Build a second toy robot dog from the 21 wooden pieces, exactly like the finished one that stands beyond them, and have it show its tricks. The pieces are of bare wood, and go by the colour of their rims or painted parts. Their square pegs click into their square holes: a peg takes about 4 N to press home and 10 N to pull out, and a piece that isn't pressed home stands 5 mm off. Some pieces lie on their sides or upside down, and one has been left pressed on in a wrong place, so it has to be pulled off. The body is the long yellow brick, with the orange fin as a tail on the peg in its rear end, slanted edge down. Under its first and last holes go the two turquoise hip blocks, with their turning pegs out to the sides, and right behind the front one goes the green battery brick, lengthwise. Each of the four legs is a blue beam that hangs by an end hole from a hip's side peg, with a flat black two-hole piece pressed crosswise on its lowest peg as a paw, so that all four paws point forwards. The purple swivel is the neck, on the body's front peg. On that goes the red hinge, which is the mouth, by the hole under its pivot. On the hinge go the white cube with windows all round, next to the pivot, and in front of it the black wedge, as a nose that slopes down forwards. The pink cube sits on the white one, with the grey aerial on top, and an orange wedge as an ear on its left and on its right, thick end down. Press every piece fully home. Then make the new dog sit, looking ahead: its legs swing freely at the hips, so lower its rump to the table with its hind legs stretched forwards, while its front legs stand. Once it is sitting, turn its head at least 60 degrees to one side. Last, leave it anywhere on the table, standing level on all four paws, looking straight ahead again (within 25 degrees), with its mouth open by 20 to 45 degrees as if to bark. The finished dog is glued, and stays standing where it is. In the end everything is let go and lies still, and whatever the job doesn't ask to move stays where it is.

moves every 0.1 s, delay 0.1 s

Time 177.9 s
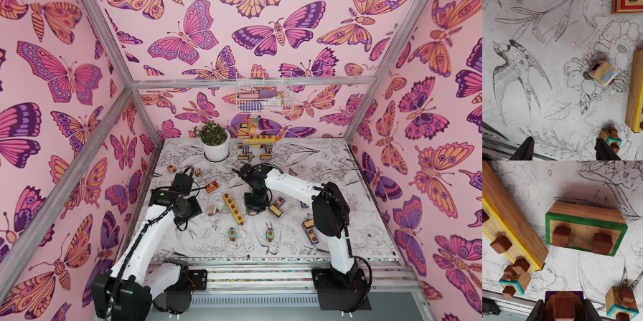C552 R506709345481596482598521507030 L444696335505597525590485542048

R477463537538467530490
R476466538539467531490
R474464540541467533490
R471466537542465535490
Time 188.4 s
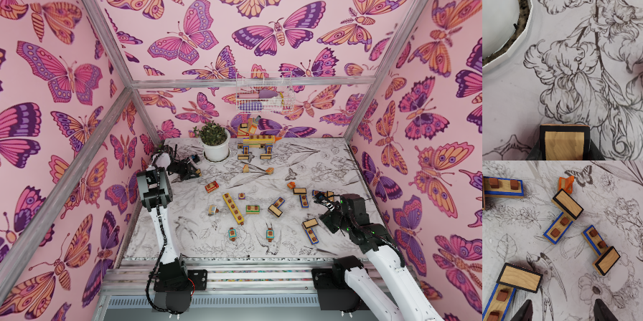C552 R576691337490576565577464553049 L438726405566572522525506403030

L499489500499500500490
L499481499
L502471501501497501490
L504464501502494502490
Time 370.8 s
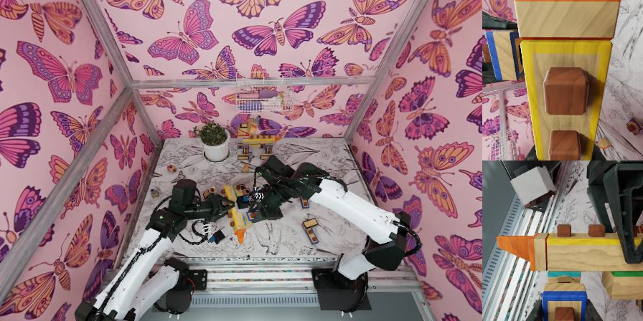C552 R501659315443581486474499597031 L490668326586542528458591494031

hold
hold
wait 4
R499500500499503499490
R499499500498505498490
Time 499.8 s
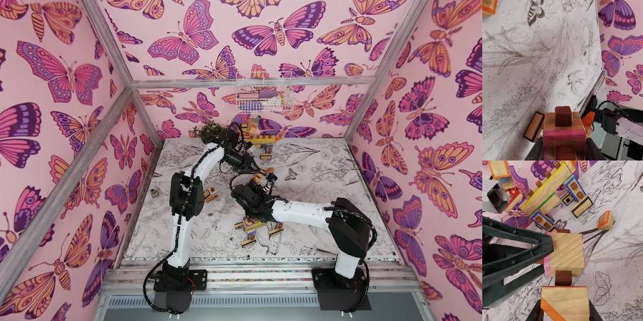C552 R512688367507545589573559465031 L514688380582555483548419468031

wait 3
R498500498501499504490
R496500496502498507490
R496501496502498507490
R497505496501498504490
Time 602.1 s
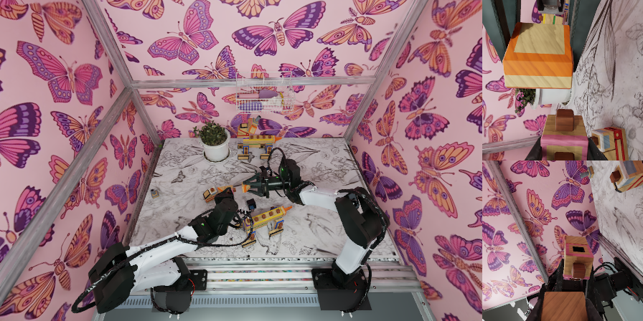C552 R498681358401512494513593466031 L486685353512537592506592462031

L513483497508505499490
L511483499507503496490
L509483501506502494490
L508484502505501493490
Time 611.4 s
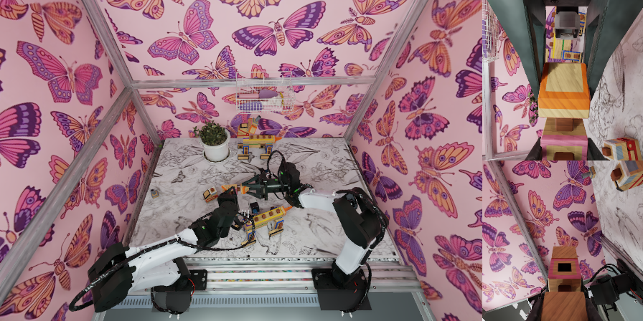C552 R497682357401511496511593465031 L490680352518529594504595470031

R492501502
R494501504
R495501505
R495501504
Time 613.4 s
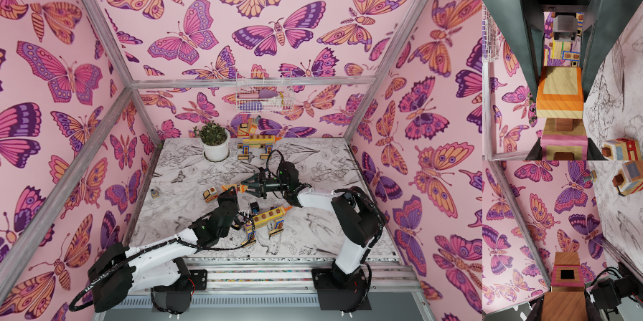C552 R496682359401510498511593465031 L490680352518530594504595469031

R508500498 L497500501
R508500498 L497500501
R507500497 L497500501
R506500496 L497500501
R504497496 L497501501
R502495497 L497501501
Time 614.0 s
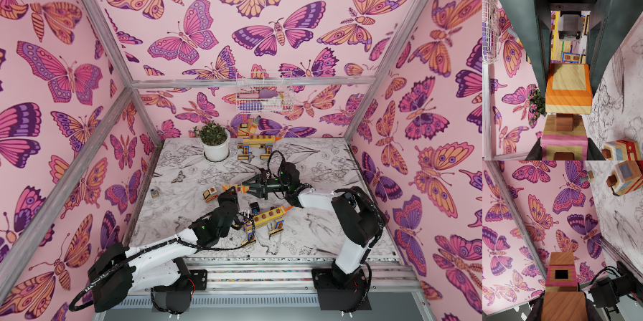C552 R498683358401511498511592463031 L490680352519529594504595469031

R501495498 L497501501
L497501500
L497501500
R500502501 L497501500
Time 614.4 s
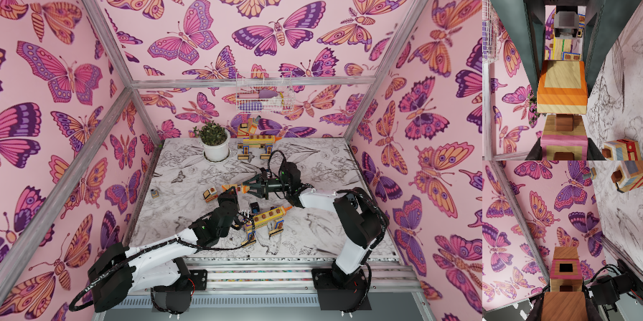C552 R498682358401510497511593465031 L490680352519529594504595470031

L498501500
hold
hold
hold
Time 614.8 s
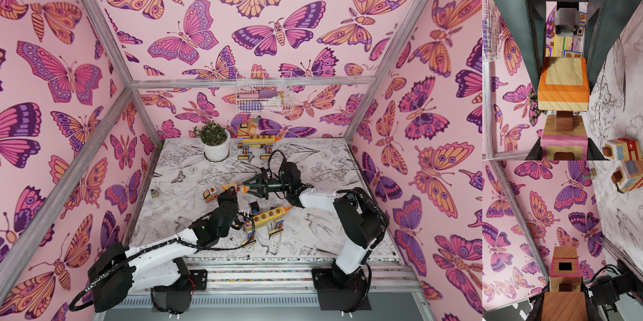C552 R498682358401510497511593465031 L489680352518529594504595470031

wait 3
R497501499
R494501498
R495501499
R496501500
R496501500
R496501500
R496501500
R496501500
R498501501
R499501502
R499501502
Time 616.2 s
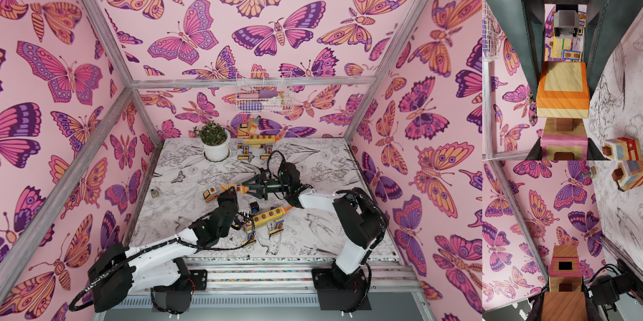C552 R497682357401510496511593465031 L489680352517529594504595470031

R499501502
hold
hold
hold
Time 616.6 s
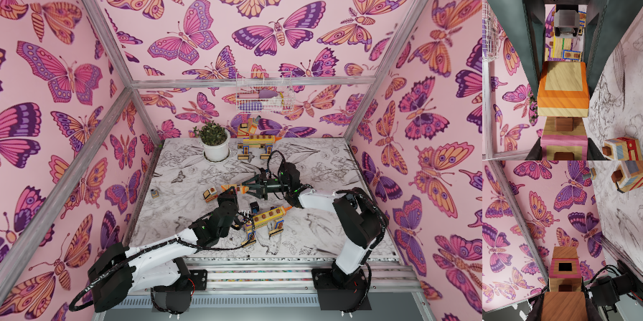C552 R497682357401511497511593465031 L489680352517529594504595470031

hold
R500498501
R500498500
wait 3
R498499500
R495499500
R493499500
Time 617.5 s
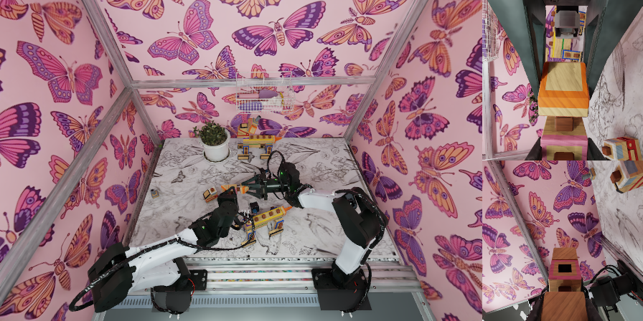C552 R497682358401510497511593465031 L489680352517529594503595470031

R492501500
R495502500
R496501500
R497500500 L502498500
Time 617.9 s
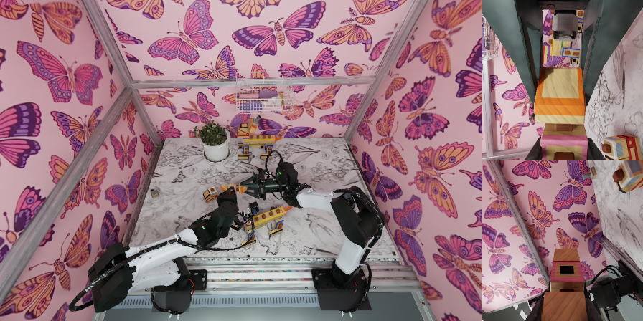C552 R495682357401511497511593465031 L489681352516530594503595469031

R498500500 L502498500
R498500500 L502498500
R498500500 L502498500
R498500500 L502498500
L502498500
L502498500
L503498500
L503498500
L503498500
L503499500
R507500501 L503498500
R514501502 L503498500
R514501502 L503499500
R512501501 L502499500
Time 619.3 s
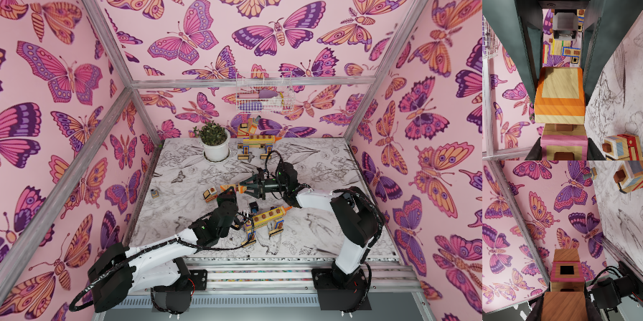C552 R495682358401510497511593465031 L488681353516530594503595470031

R510501500
R509501499
R509501499
R509501499
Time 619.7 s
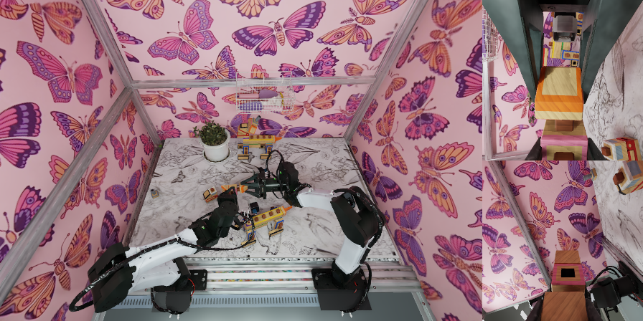C552 R496682358401510497511593465031 L489681352518530594503595469031

R508501498
R506500498 L497499501
R504497497 L496500501
R501495497 L496501501
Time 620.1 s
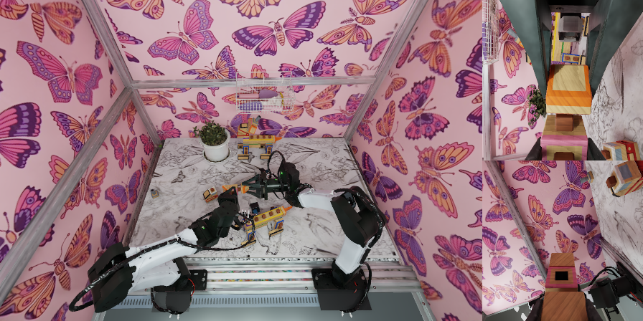C552 R498683359401511498511593464031 L490680352520529594504595469031

R501496497 L496500501
L496500501
L496501501
R500502500 L497501500
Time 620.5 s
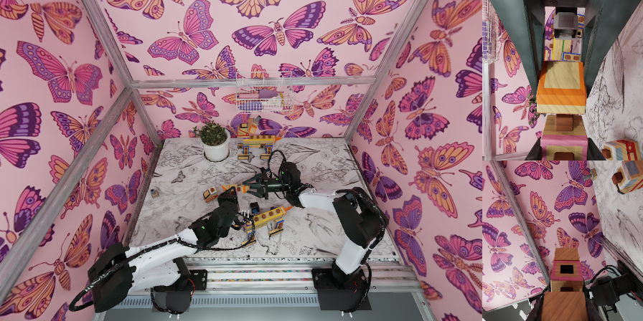C552 R498682358401510497510593466031 L490680352519529594504595470031

R500502500
R500502500
hold
hold
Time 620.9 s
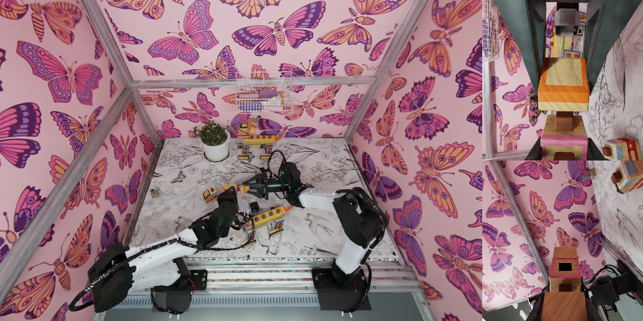C552 R498682358401510497511593465031 L489680352518529594504595470031

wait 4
R497502499
R494503498
R495502498
R496502499
R496502499
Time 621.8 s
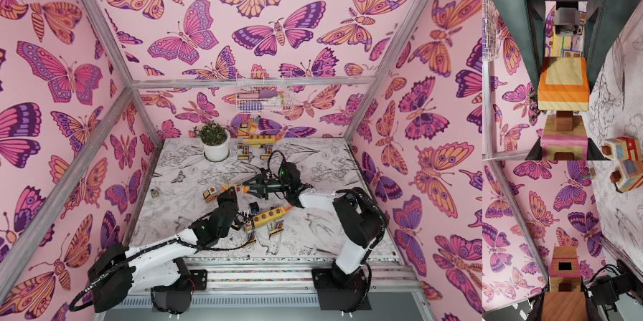C552 R498682358401510497511593465031 L489680352517529594503595470031

R496502500
R496501500
R496501500
R497501500
R498501501
R499501502
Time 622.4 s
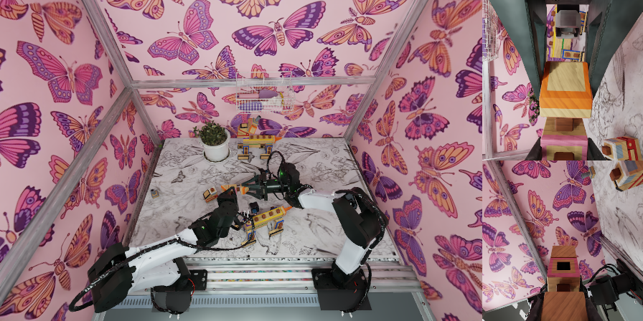C552 R497682357401511496511593465031 L489680352517529594503595470031

R499501502
R500502501
R500502501
R500502501
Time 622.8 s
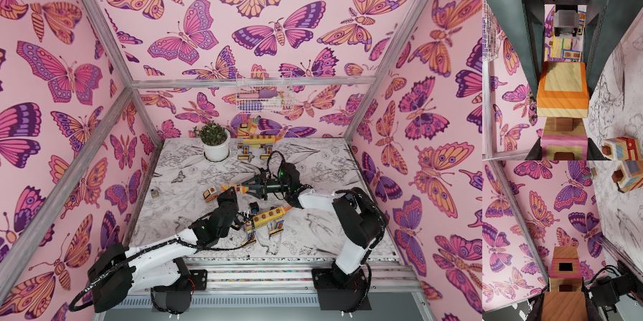C552 R497682357401510497511593466031 L489680352517529594503595470031

R500503501
hold
hold
hold
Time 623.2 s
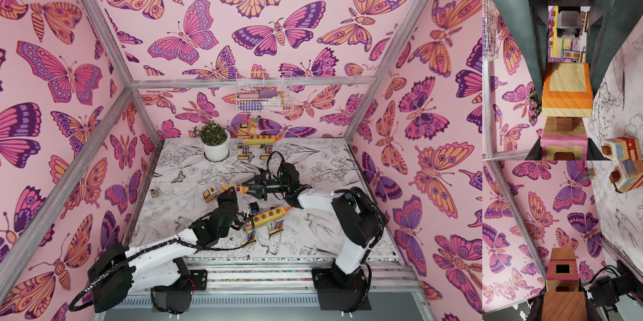C552 R497683357401510497511593465031 L489680352517529594503595470031

hold
R500499500
R500498500
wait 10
R500498501
R500498501
R500498500
R500498501
R500498501
hold
hold
R497499500
R495499500
R493500500
R491501499500501499490
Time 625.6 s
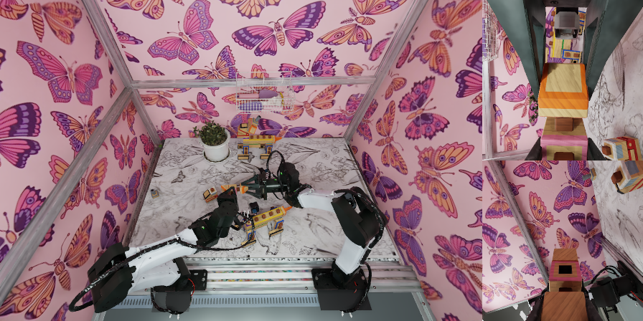C552 R496682358401510497511593465031 L489680352517529594503595470031

R493503498
R495505498
R496505498
R496505498
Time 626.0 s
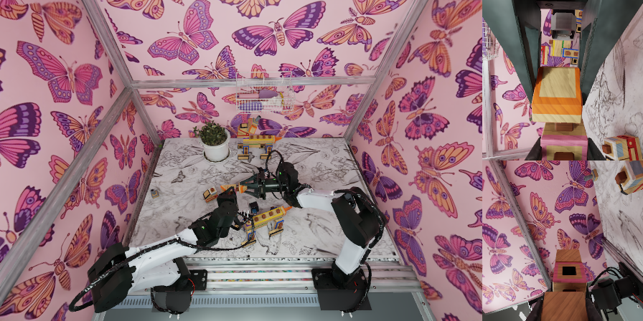C552 R495681358401510498510593466031 L489681352517529594503595470031

R496505498
R497505498
R497504498 L502499500
R498504498 L503499500
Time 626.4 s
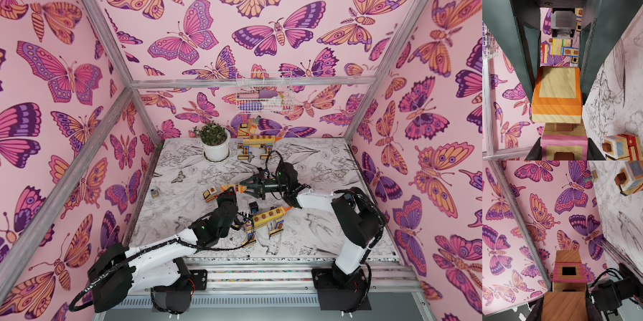C552 R495682358401511499510593465031 L488681352516530594503595470031

R498504498 L503499500
R499503498 L503498500
R499503498 L503498500
R499503498 L503498500
R499503498 L503498500
R499503498 L503498500
R499503498 L503498500
R499503499 L503498500
R499502499 L503498500
R499502499 L503498500
L504497500
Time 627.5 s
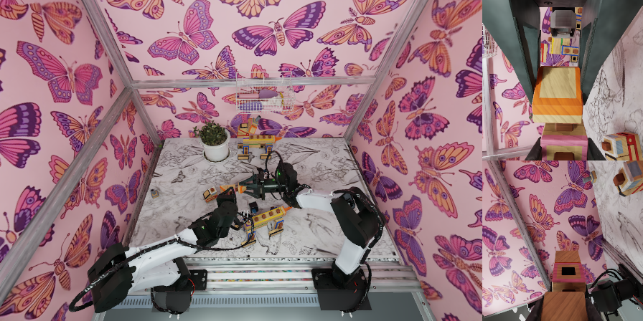C552 R495682358401511499511593465031 L488681352515530594502595469031

L504497500
R507501501 L504497500
R514501502500499500490 L503497500
R514501502 L503497500
R513501502 L502498500
R510501502
R509501502 L499499501
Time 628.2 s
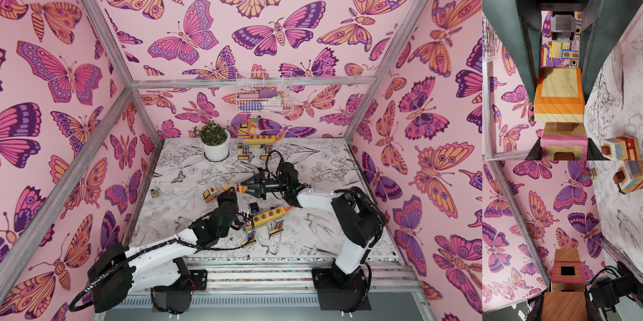C552 R496682358401511497511593466031 L489681352518530594503595469031

R509502502 L498499501
R509501502 L498499501
R508501502 L498500501
R505498501 L496503500499498502490
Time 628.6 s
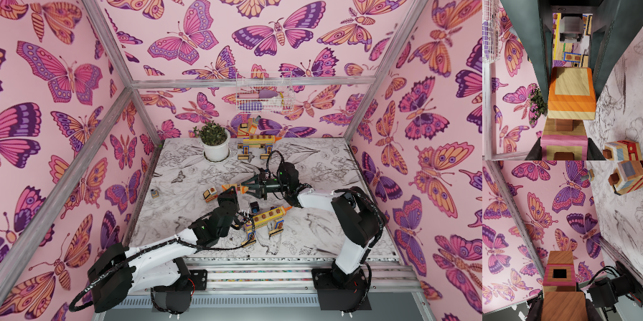C552 R497683358401512497512593465031 L490680352519528594505595470031

R503495501 L495504500499498503490
R502494500 L494504500499497503490
R502493500 L494505501499497503490
R502493501 L494505501499497503490
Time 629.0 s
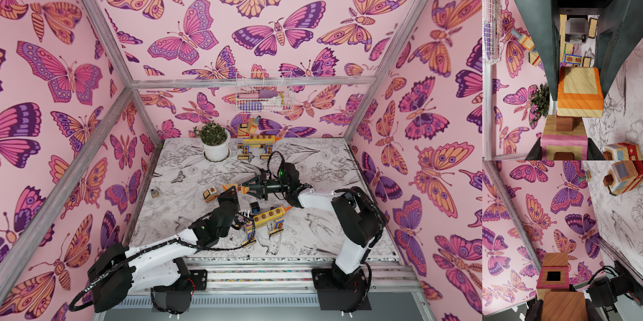C552 R498684358401512497512592464031 L491679352520528594505595470031

R501493501 L495505501499498503490
R500494501 L495505501499498503490
R500496501 L495504501499498503490
R500497501 L495504500499498503490
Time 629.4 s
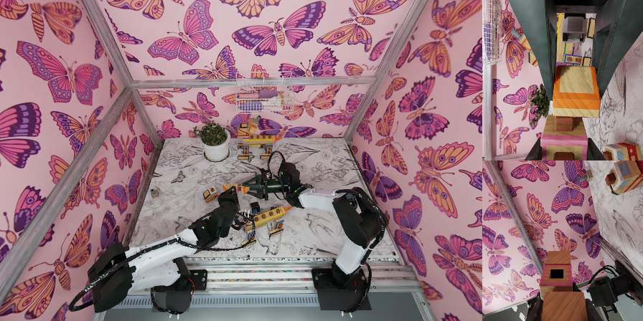C552 R498683358401512497512593464031 L491679352520528594505595470031

R500497501 L496504500499499503490
R499497500 L498502500
R499497500
R500497501
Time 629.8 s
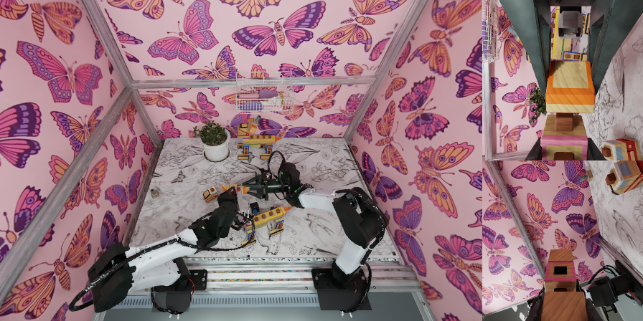C552 R498683358401512497512593464031 L490680352518529594504595470031

R500497501
R500497501
R499498500
hold
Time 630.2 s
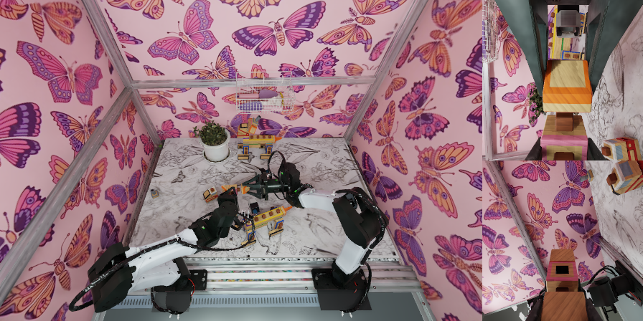C552 R498683358401511497512593465031 L490680352518530594503595469031

hold
hold
hold
R499499498500499501490
R497498495
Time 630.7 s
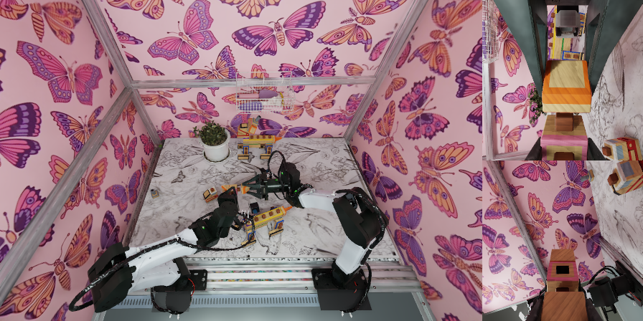C552 R498683358401511497511593465031 L490680352518529594503595470031

R497499496
R498501497
R498502497
R498503497
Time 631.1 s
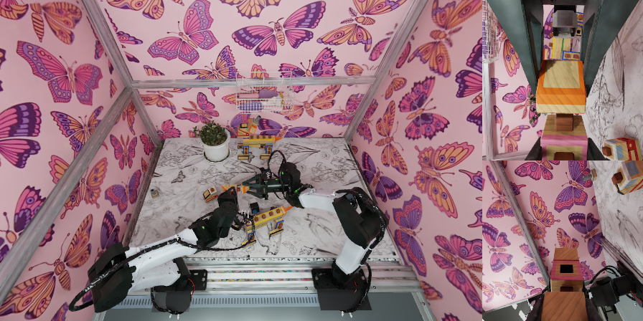C552 R498682358401510497510593466031 L490680352518529594503595470031

R498503497
R499503497
R499503498
R500503499
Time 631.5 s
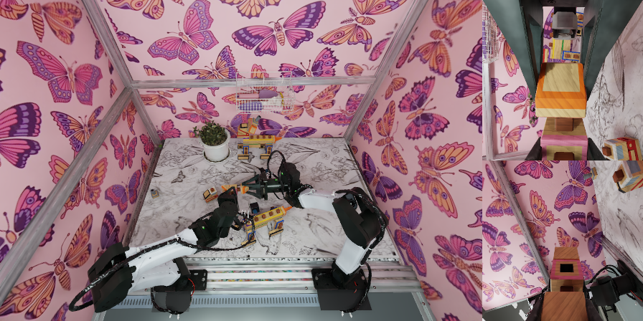C552 R497682357401510497510593466031 L490680352518529594503595470031

R500503499
R501503499
R501503500
R501502500
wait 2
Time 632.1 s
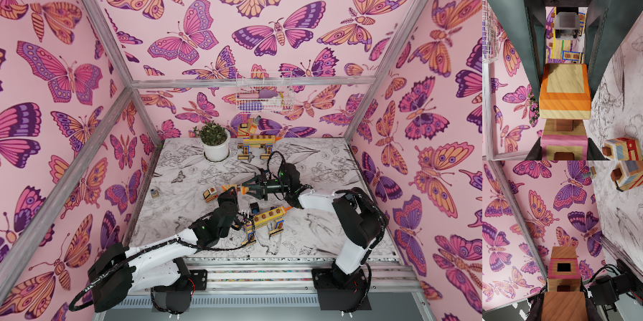C552 R497682357401510496511593465031 L490680352518529594503595470031

R498501501
R495501501
R493501500
R491501501
R493501503
R495501504
R495501503
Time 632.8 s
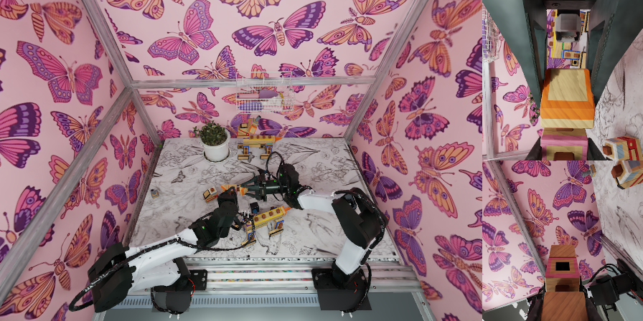C552 R496682356401510496511593465031 L489680352517529594503595470031

R495501503
R495501503
R496501503
R496501503
R496501503
R497501503
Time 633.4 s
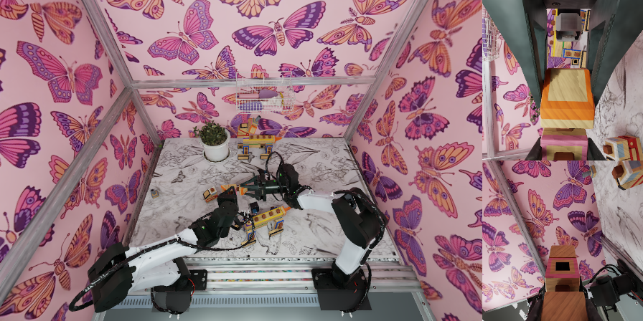C552 R496682356401510496511593465031 L489680352516529594503595470031

R498501502
L502501499
L503501499
L503500499
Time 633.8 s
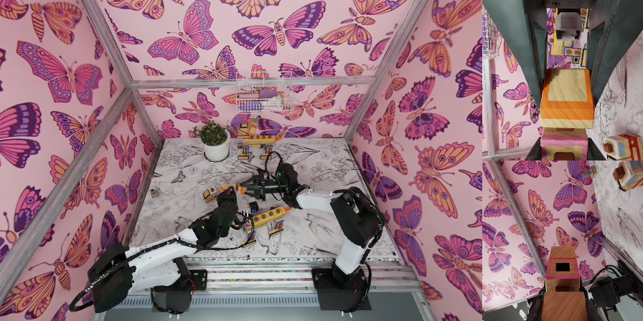C552 R495682357401510496511593465031 L488680353516529594503595470031

R507500502 L502500499
R514499504 L503500499
R514499504 L503500499
R512500502
R509500500 L498500500
R508500501 L497500500
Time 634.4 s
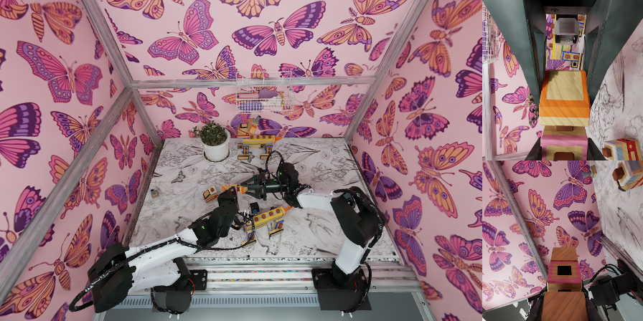C552 R496682357401510495511593465031 L490680352519530594503595469031

R508500501 L496500501
R508500501 L496500501
R508500501 L496500501
R507500501 L497501501
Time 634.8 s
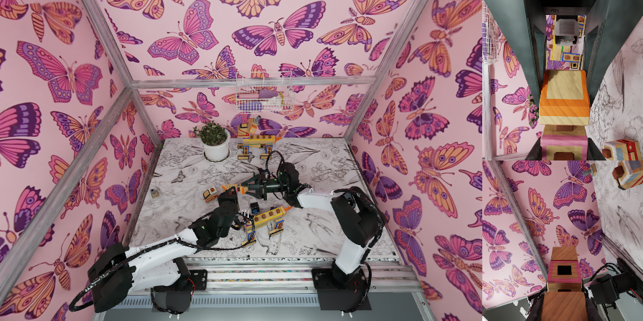C552 R497682357401510495511593465031 L490680352519529594503595469031

R504500499 L497501501
R501500495 L497501501
R499499496 L497501501
R499499497 L497501501
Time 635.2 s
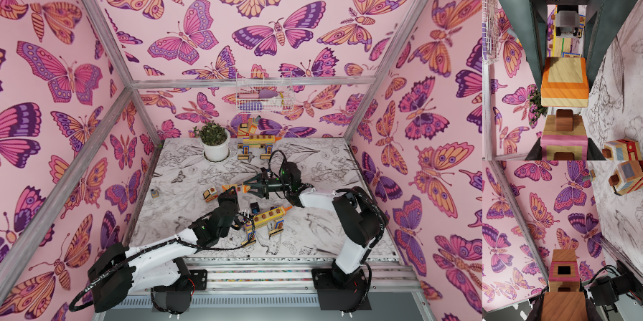C552 R499682359401510497511593465031 L490680352519529594503595469031

R498499498 L497501500
R498500498 L498501500
R499499498
hold
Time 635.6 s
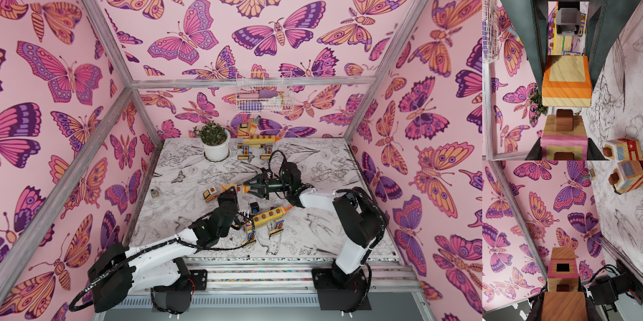C552 R499682358401510497511593465031 L490680352518529594503595470031

hold
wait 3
R496501499
R493501497
R493501498
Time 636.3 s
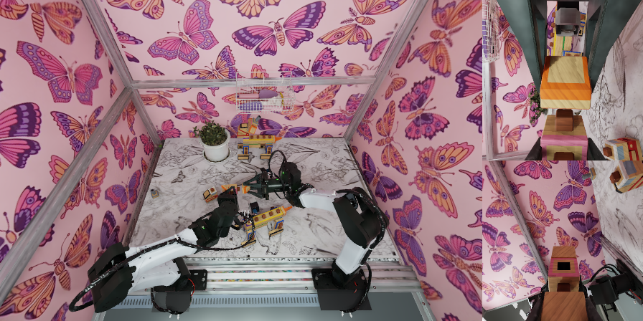C552 R498682357401510496511593465031 L490680352518529594503595470031

R496500500
R499501503
R499501503
R499500503
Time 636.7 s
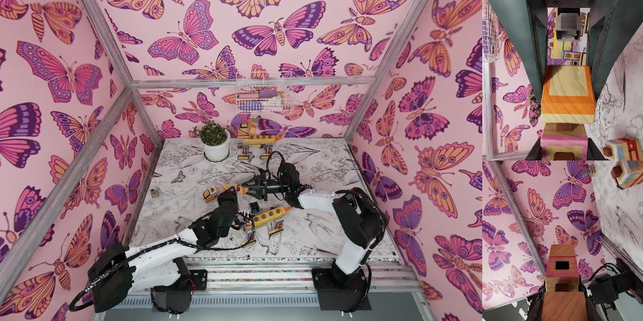C552 R497682356401510496511593466031 L490680352518529594503595470031

R500500503
R500500502
R499500502
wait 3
R501500504
R502500506500502500490
R502501506
R501501505
